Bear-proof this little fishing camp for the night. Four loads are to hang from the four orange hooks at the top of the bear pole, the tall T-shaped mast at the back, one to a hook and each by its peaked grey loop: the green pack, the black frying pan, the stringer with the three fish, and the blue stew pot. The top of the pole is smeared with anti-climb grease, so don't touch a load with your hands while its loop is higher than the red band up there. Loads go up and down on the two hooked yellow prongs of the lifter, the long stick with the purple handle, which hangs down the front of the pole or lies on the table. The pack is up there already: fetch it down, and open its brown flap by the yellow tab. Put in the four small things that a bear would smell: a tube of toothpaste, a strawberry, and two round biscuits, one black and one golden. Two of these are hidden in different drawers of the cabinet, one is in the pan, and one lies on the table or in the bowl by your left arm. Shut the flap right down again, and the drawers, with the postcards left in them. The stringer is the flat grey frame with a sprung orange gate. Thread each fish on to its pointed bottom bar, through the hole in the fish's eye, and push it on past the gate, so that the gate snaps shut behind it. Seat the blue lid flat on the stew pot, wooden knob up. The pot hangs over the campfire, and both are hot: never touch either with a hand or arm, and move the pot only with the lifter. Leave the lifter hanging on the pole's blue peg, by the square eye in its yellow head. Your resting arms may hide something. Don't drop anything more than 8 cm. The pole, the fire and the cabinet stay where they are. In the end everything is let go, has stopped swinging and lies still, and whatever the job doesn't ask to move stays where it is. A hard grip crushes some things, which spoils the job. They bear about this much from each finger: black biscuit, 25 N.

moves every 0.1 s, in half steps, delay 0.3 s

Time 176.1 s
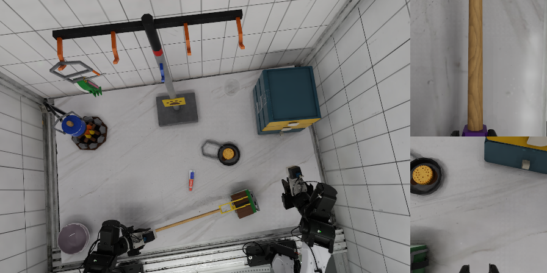C579 R572745258479577560595501531016 L448780209561576522532502405020

L502498490496504495490
L503498492496504495490
L503496492496504495490
L503498492496502495490
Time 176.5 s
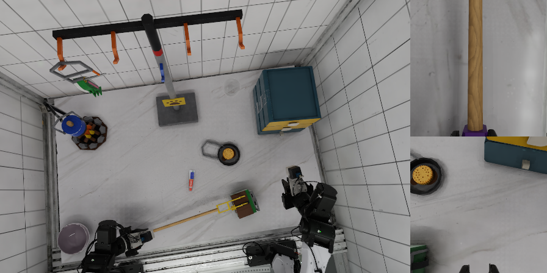C579 R572745258479577560595501531016 L447781209561576522533501405020

L504496494
L504494498
L502496499
hold
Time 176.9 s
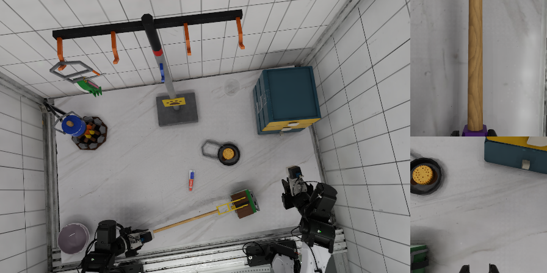C579 R572745258479577560595501531016 L447781208562576520532500405020

L499496503
L500496504
L500498504
L500496504
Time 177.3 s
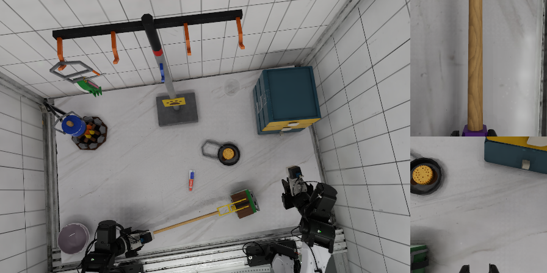C579 R572745258479577560595501531016 L447781207563575519531498405020

L500498504
L500498504
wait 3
L500486500502500495490
L499472498502500490490
L500460496504500485490
L502456490504500483490
